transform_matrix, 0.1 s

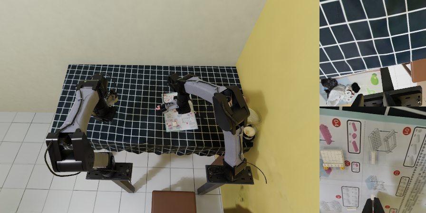R 310 -62 40, -1 -2 -100, 97 23 -2, 4. L 200 292 136, -1 0 -100, -25 -97 1, 26. Camera -174 30 879, 52 2 -85, 3 -100 -1
right matrix: -0.234 0.972 -0.013 0.310 0.972 0.233 -0.017 -0.062 -0.014 -0.016 -1.000 0.040; gripper: 0.004
left matrix: 0.967 -0.255 -0.015 0.200 -0.255 -0.967 -0.002 0.292 -0.014 0.006 -1.000 0.136; gripper: 0.026

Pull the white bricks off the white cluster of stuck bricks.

right matrix: -0.233 0.973 -0.005 0.310 0.972 0.233 -0.014 -0.061 -0.013 -0.008 -1.000 0.027; gripper: 0.001
